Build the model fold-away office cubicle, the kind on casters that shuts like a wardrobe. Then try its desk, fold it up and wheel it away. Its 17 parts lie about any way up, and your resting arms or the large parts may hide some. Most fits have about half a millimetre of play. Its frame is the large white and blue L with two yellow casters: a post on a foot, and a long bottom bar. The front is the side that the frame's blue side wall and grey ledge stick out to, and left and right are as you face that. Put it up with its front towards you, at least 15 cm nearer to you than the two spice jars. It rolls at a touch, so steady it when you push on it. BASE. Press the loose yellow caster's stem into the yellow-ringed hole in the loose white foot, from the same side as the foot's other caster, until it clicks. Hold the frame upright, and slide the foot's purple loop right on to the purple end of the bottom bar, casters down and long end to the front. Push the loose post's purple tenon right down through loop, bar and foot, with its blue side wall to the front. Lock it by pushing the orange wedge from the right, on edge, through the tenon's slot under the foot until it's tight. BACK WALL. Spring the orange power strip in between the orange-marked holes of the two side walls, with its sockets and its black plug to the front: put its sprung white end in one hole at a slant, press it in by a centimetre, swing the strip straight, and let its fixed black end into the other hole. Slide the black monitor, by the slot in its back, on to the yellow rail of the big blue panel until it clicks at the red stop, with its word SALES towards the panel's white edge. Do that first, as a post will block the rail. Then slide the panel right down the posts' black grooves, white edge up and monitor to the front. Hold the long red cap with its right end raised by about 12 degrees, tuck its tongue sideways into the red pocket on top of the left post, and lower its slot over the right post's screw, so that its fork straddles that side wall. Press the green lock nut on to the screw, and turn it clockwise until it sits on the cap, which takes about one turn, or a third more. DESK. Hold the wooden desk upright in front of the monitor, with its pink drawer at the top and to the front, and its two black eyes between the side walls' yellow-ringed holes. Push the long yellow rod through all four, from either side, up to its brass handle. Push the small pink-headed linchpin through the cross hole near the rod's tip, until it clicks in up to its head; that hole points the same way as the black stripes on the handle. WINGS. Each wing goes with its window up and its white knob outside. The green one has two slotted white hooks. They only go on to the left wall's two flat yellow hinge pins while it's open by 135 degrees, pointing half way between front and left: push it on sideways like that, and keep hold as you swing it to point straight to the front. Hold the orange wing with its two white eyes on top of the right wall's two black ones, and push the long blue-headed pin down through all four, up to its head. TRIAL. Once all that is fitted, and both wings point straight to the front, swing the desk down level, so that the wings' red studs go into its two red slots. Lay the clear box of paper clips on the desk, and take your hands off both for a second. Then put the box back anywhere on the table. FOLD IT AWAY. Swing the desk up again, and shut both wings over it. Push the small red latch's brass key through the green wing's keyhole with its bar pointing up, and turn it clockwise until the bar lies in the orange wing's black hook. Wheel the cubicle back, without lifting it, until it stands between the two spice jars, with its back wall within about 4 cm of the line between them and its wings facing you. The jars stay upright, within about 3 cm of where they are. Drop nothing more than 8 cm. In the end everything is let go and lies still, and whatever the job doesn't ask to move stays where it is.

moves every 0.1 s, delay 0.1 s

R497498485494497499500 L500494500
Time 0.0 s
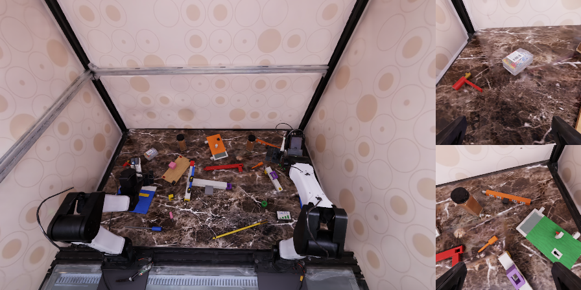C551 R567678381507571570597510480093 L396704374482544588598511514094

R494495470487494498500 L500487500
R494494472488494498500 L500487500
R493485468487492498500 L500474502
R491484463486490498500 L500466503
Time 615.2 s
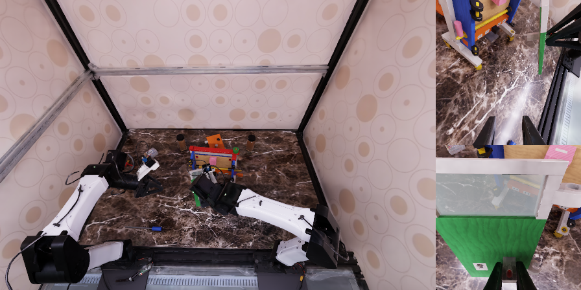C551 R483679332474577558594508532014 L439672333577563514545463418031

R467512496502509516490 L516500495490506500500
R467513494502508515490 L518500495490507500500
R470512495501507513490 L515500495491506500500
R477508498502507512490 L511500495493504500500
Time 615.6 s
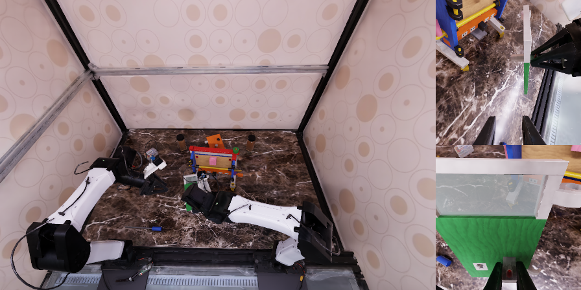C551 R475684329468575558594518528014 L444672333577563503539457419031

R484501502502506510490 L511501495493503500500
R490499503502505507490 L513502495494503499500
R493498504502504505490 L513503496495503499500
R495499504502503503490 L512503498496502499500
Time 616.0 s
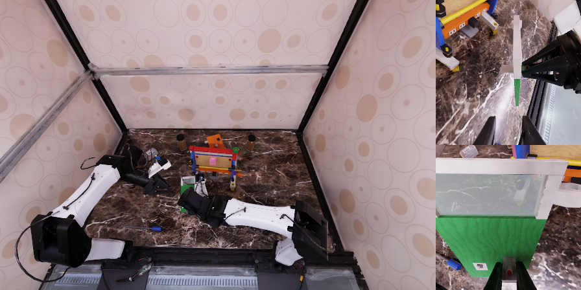C551 R472685328465573559594524525014 L448673331577564497537452420031

R496499503502502502490 L511502499497502499500
R497500503502502501490 L511502500497502499500
R497500502 L511503500497502499500
R498500501 L509502501498502499500
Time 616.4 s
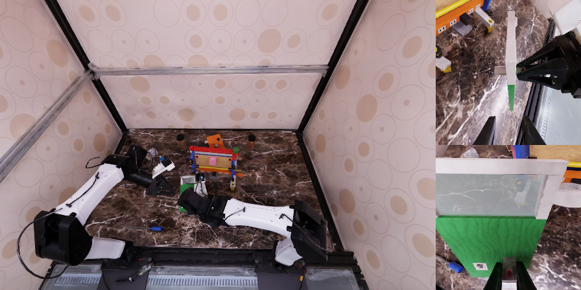C551 R471685329466571561594525524014 L450674331577564494535450421031

L506500501
L504499501
L504498501
L503498501
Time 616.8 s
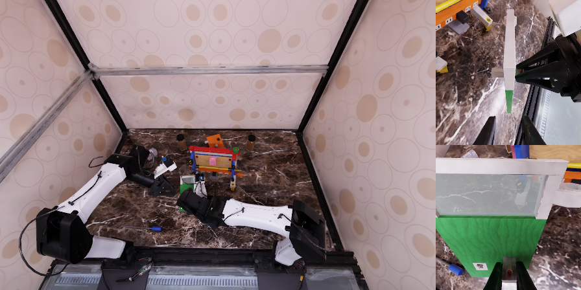C551 R471685329466571562594525523014 L451675331577564493535449421031

L503498501
L503498501
L502499501
L502499500
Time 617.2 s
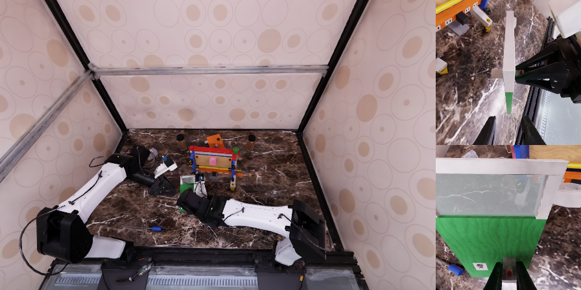C551 R471685329466571562594525523014 L452674331577564492534449421031

hold
hold
hold
hold
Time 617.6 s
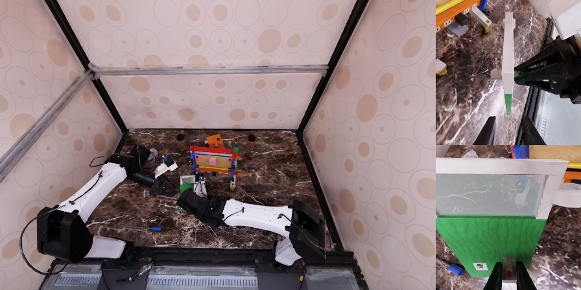C551 R471685329466571562594525523014 L452674331577563492534449421031

hold
L507506500
L513511500499500499500
L515514500
L513516499
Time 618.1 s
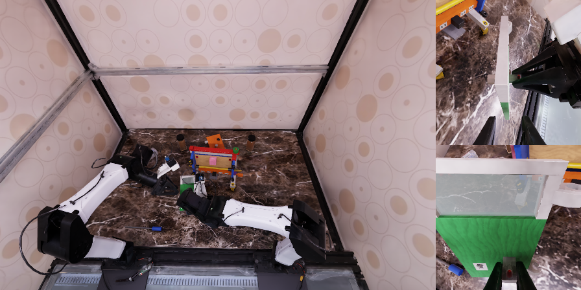C551 R471685329466571562594525523014 L456675331578562491532449420031

L511515500
L509514500
L507513500
L503510501
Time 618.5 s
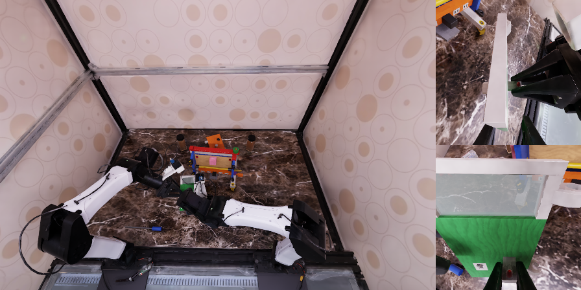C551 R471685329466571562594525523014 L459678330578561491532448421031

L503510500
L503511500
L504513498
L503513498
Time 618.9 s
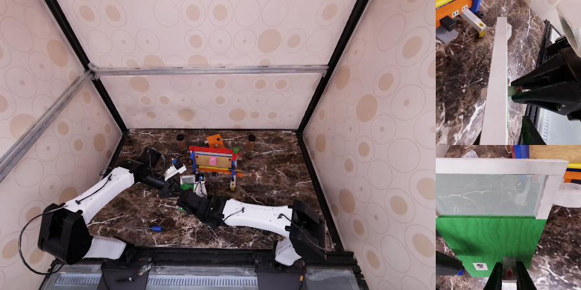C551 R471685329466571562594525523014 L461679330579561491531447421031

L500512499
L498510500
L497509500
L497509500
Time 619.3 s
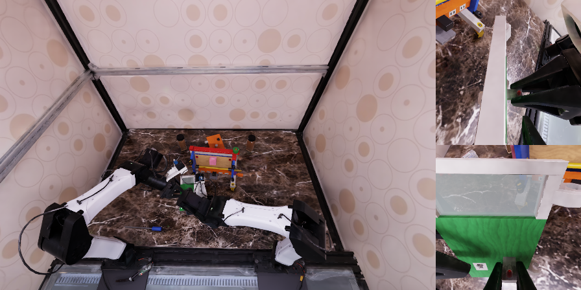C551 R471685329466571562594525523014 L462679330579560491531447421031

L497509499
L497508499
L497506500
L498503501
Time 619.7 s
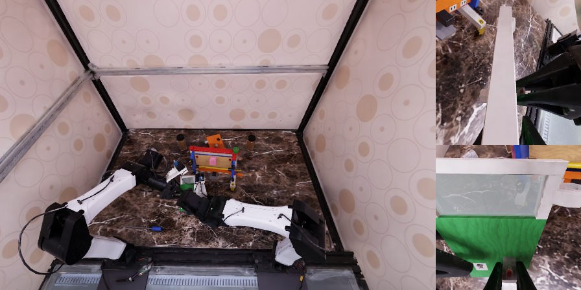C551 R471685329466571562594525523014 L462681330578562491533447422031

hold
hold
L500500500501500499469
L500500500500500499469
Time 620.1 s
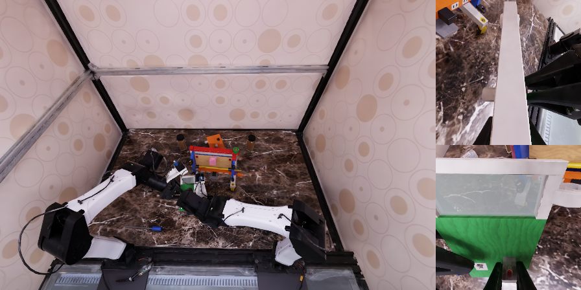C551 R471685329466571562594525523014 L461682330578562492533448422012

L500499500500500499489
L500499500500500500493
L500499500500500500493
L500499500500500500493
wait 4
R499499500500500501516
R499499500500500501516
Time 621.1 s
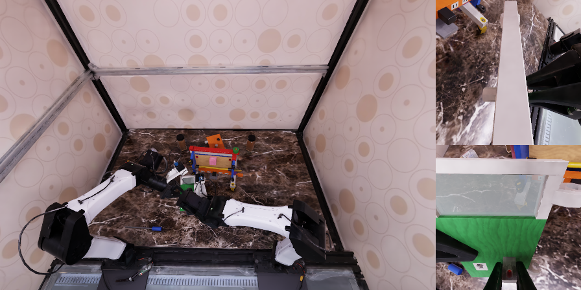C551 R471685329466571561594525523015 L462682330578562492533448422008

R499499501500500501514
hold
hold
hold
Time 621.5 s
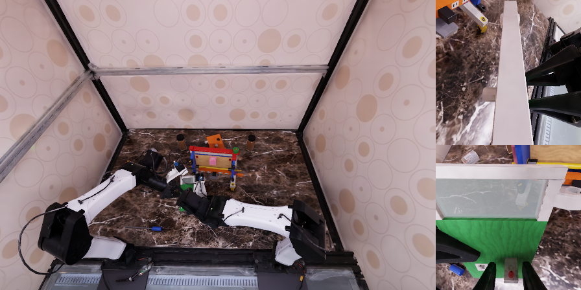C551 R471685329465571562594526523028 L461682330578563491534448422008

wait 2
R504496495 L500498500
R506492491
R509485485 L500498500
R513480481 L501498500
R516473489499497495500 L494498507507497499493
R519468498499494491500 L487498513513493499493
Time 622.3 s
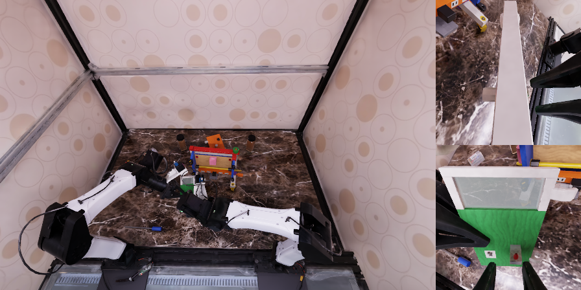C551 R472678324462570560592528526028 L461682330578563491534448422008

R519470514498488487500 L481498518519490500493
R520477523497482483500 L478500521522488501493
R521487529497477483500 L479501525523488501493
R518494527498472484500 L479503527523488502493
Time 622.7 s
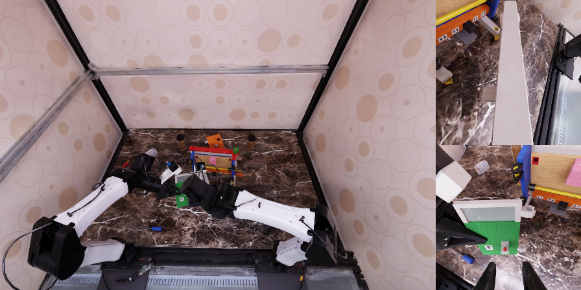C551 R476665333461572558591522534028 L455681334578562511541462417008

R513502525499468486500 L478503529524487502493
R509504525501466489500 L478502530525487502493
R505504526502465492500 L477504530526486502493
R502502527503465494500 L477505531526486501493
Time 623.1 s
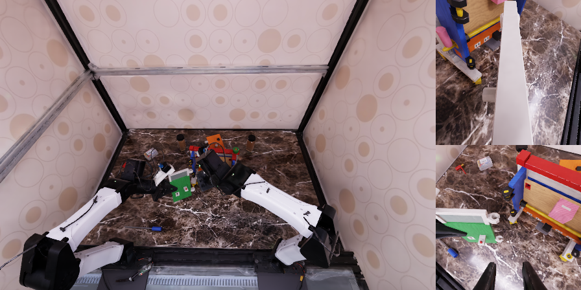C551 R482663345455575548582513555028 L449683339574559532552479417008

R500500528504465497500 L481512529523488501493
R500499527504465498500 L484516528522489501493
R501500527504465498500 L494510527518492501493
R501499526504465498500 L500502526514494501493
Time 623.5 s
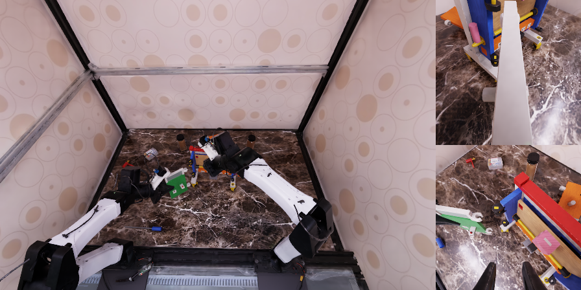C551 R485660358445574540565508575028 L444691343570554546560491420008

R502500525503465499500 L502493523512495500493
R504502522502466500500 L502492517509497500493
R502505510500473500500 L501493512508497500493
R502507505499475500500 L500496509506498500493
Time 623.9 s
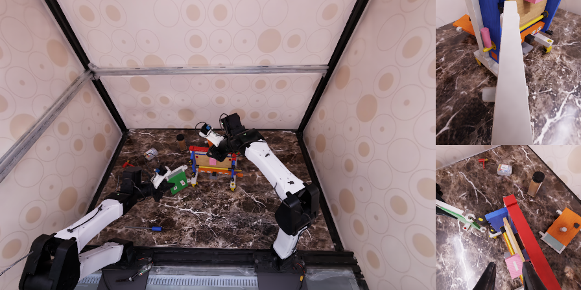C551 R487657371437572530544501590028 L444690347568552551562496422008

R502507502498477500500 L500497507505498500493
R502505506498479501500 L500498506504499500493
R505509505497483501500 L500500504503499500493
R503512501495485501500 L500501503
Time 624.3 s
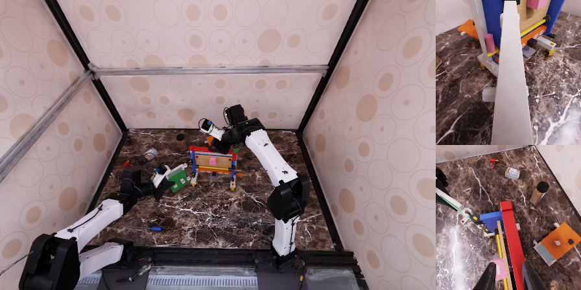C551 R488656376433571522528497596028 L445689349568550554563499422008

R499513498495487501500
R497512498495488501500
R498513498494489501500
R499513500494490501500
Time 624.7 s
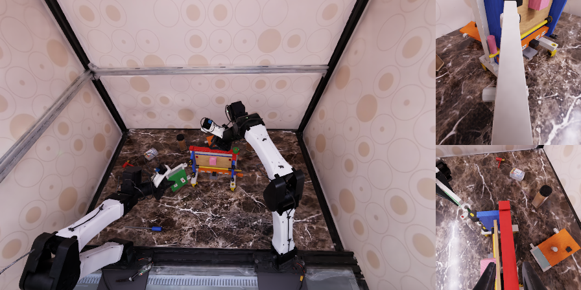C551 R487657378431571516519495598028 L445689350568549555563500422008

R500514500494491501500
R500514497494493501500
R500513494493494501500
R501510493493496501500
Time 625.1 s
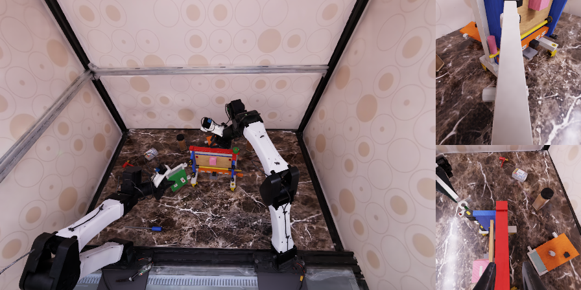C551 R487658380431571513513495599028 L445689350568549555563500422008

R500509494493497501500
R501510494493498501500
R501511495493498501500
R501510496494498501500
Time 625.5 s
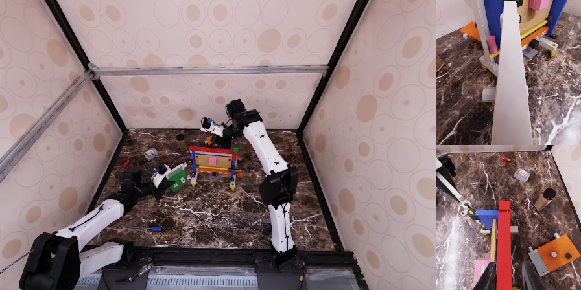C551 R487658379430571511512496599028 L445689350568549555563500422008

R500508497495499501500
R499504497
R499500498
hold
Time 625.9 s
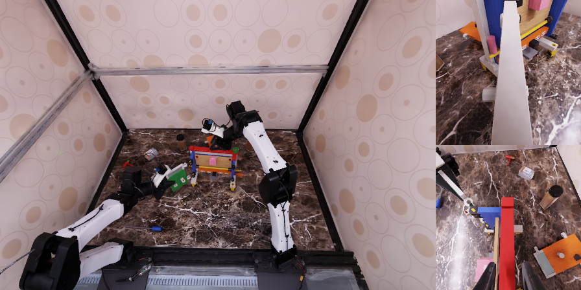C551 R487660379430571507511500599028 L445689350568549555563500422008

hold
hold
R494507500500500500510
R490513500500500500510
R488512501501500500506
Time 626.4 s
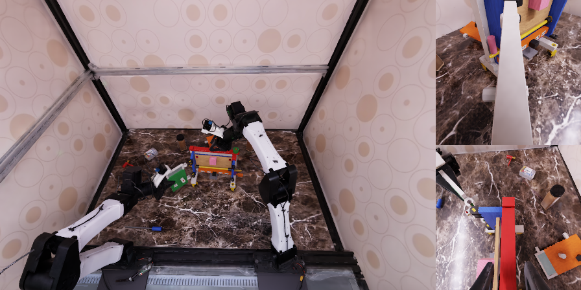C551 R487663379430571505511503599037 L445689350568549555563500422008

R486506503503500501500
R484501503505500501500
R486502503504500501500
R488501503503501500500
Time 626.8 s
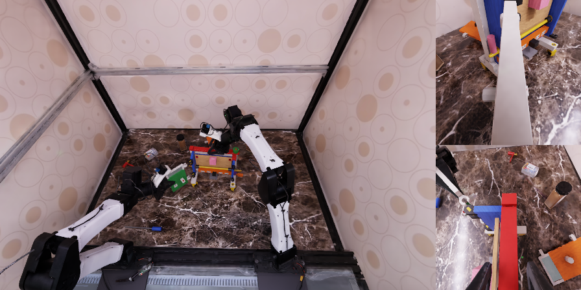C551 R484667378430571504509503599038 L445690349568549555563499422008

R492498503503501500500
R492500503503501500500
R491502503503501500500
R490504503
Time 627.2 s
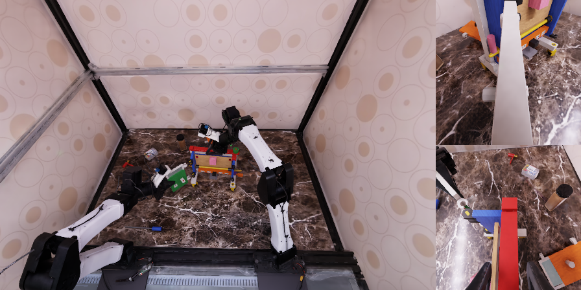C551 R482668379429570505510502600038 L445690349568549555563499422008

R490503503
R493500503503501499500
R495500503502501499500
R496500503
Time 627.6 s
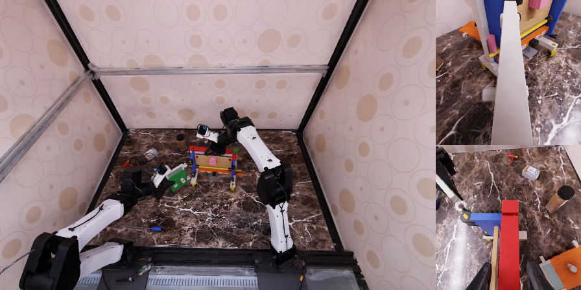C551 R481668379429570505509502600038 L445690349568549555563499422008

R496500503
R497500503
R497500503
R498499503
R499499503
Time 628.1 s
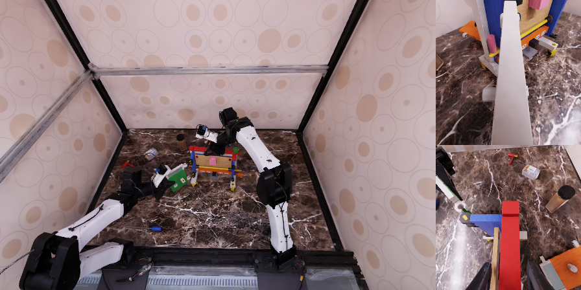C551 R480669379429571506510502600038 L445690349568549555563499422008

R499499503
R499499502
hold
hold
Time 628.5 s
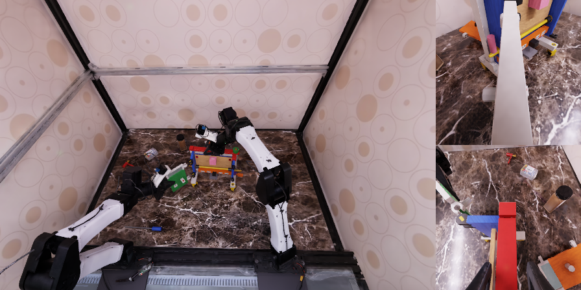C551 R480669380430571507510501599038 L445690349568549555563499422008

R500499499500500500462
R500499499500500500462
R500499500501500500482
R501499500500500500482
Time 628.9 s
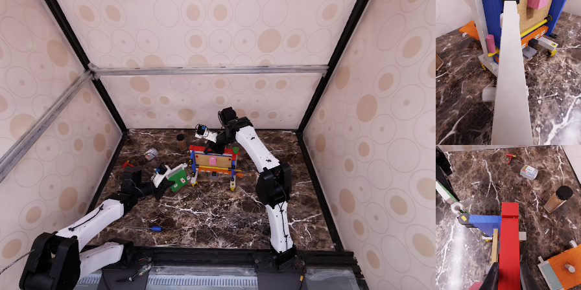C551 R480669380430571507510501599020 L445690349568549555563499422008

R501499500500500500482
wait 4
L502500501
L503499502
L505499503
L505497504
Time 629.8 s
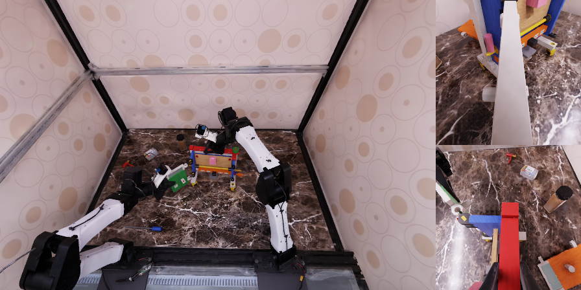C551 R480669380430571507510501599020 L445690349568550553562498422008

L503496505
L500494507503498500493
L499493507503498500493
L499493507503498500493
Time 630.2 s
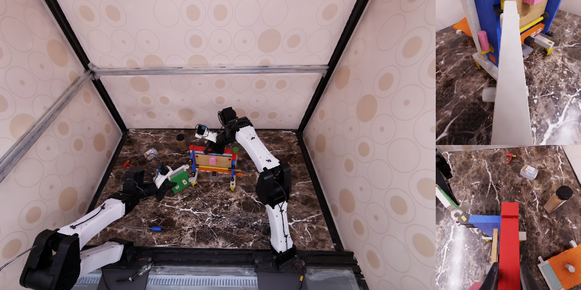C551 R480669380430571507510501599020 L446691348569551552562497421008

L499493507503498501493
L499494507503498501493
L499494506503498500493
L500494506503499500493
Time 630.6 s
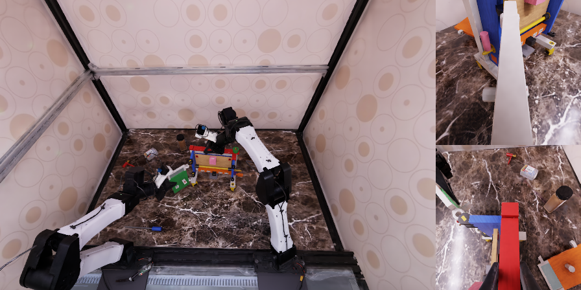C551 R480669380430571507510501599020 L446691349568550553563498422008

L500494504
L500496503
L500498501
hold
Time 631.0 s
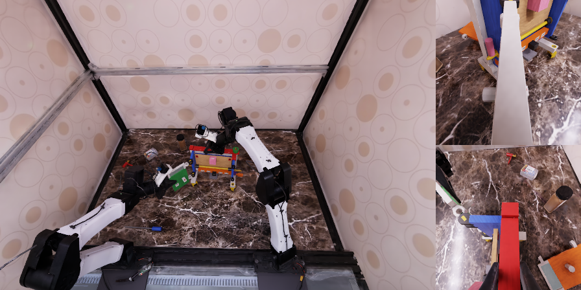C551 R480669380430571507510501599020 L446689350568549555563499423008

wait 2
L501502500
L502502501
L503502501
L503502502
L503500503
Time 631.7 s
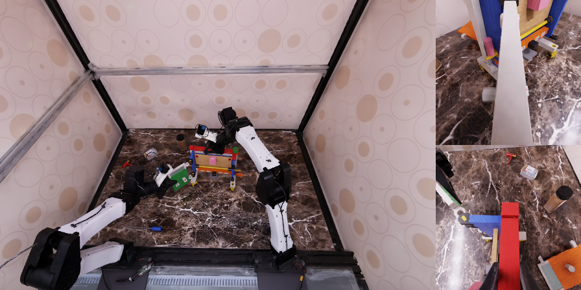C551 R480669380430571507510501599020 L447690351568550554563499422008

L503500503
L503499503
L503498503
L502498502
